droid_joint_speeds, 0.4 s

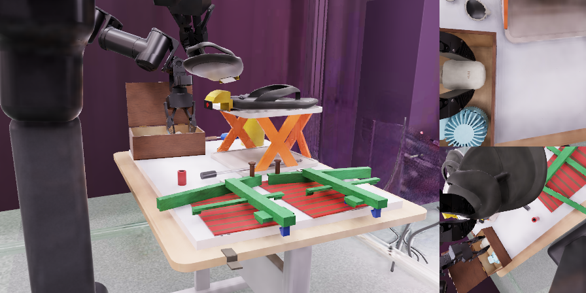R joints -86 -56 66 -130 24 -62 64, 302 -77 333, 23 41 -88, -74 66 11, 5. L joints -50 69 -74 -116 5 34 -58, 364 249 53, -3 -26 -96, -100 10 0, 45. Camera 0 -954 336, 37 90 -24, 92 -38 0

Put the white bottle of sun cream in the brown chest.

[0.00, 0.00, 0.00, 0.00, 0.00, 0.00, 0.00, 1.00, 0.03, -0.04, -0.03, 0.08, -0.02, -0.05, 0.04, 0.59]
